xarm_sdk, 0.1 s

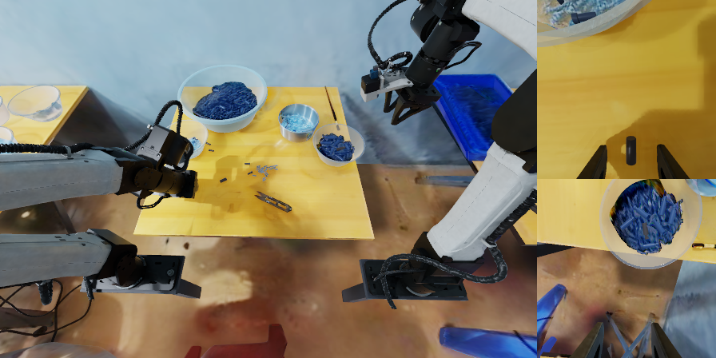R 341 -285 173, -5 13 -99, 99 11 -4, 41. L 224 233 14, 40 -3 -91, -7 -100 0, 42. Camera -79 0 551, 52 2 -85, 2 -100 -1
right.set_servo_cartesian([341.2, -284.7, 173.3, -177.8, -8.0, 96.2])
right.set_gripper_position(368)
left.set_servo_cartesian([224.5, 233.5, 14.3, 179.8, -23.8, -3.7])
left.set_gripper_position(380)

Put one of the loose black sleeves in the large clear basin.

right.set_servo_cartesian([337.2, -285.8, 190.6, -180.0, -7.3, 96.5])
right.set_gripper_position(377)
left.set_servo_cartesian([224.2, 233.6, 14.3, 179.8, -23.8, -3.7])
left.set_gripper_position(333)
